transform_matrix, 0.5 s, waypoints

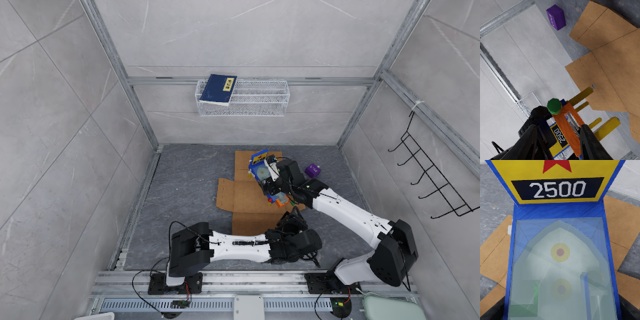R 351 -64 198, 65 36 -67, 48 -88 0, 84. L 210 -140 190, 90 -27 -33, -13 56 -82, 41. Camera -114 64 889, 64 -1 -77, 0 -100 1
right matrix: 0.590 0.476 0.652 0.351 0.316 -0.879 0.356 -0.064 0.743 -0.004 -0.669 0.198; gripper: 0.084
left matrix: -0.406 -0.132 0.904 0.210 -0.784 0.558 -0.270 -0.140 -0.469 -0.819 -0.330 0.190; gripper: 0.041

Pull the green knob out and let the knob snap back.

right matrix: 0.586 0.476 0.655 0.354 0.310 -0.879 0.361 -0.062 0.748 -0.009 -0.663 0.199; gripper: 0.070
left matrix: -0.397 -0.141 0.907 0.229 -0.795 0.547 -0.263 -0.147 -0.458 -0.825 -0.330 0.185; gripper: 0.040
